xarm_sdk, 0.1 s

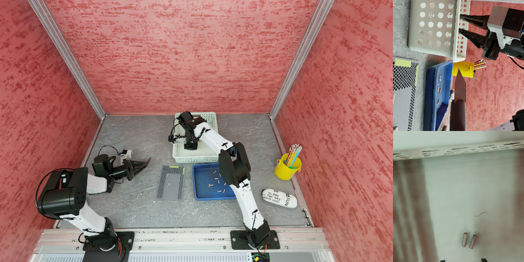R 438 -24 78, 25 15 -96, 97 -4 24, 25. L 303 189 107, 40 -91 -13, 6 -11 99, 10. Camera -133 -58 888, 64 -1 -77, -1 -100 0
right.set_servo_cartesian([437.7, -24.2, 78.2, 165.7, -8.6, 90.1])
right.set_gripper_position(223)
left.set_servo_cartesian([303.4, 189.4, 107.4, 97.4, 0.8, 23.6])
left.set_gripper_position(86)

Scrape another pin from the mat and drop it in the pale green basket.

right.set_servo_cartesian([405.7, -8.7, 124.2, 165.6, -6.2, 103.6])
left.set_servo_cartesian([304.8, 193.3, 102.8, 97.9, 1.3, 25.1])
left.set_gripper_position(0)
